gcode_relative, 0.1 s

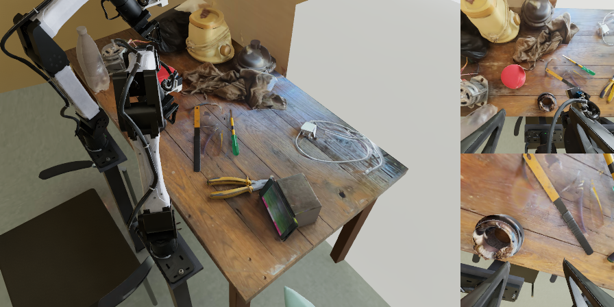R 208 135 110, 17 4 -98, 33 -94 2, 77. L 277 279 314, 47 0 -88, 2 -100 1, 92. Camera -117 -688 891, 39 54 -75, 81 -59 0

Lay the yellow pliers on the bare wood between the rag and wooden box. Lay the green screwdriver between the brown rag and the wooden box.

T1 G91 G1 X3.3 Y-15.7 Z-0.8 A-0.4 B-0.2 C-1.4 S78.5
T2 G91 G1 X3.1 Y-8.3 Z-5.8 A-0.2 B0.1 C0.1 S54.1
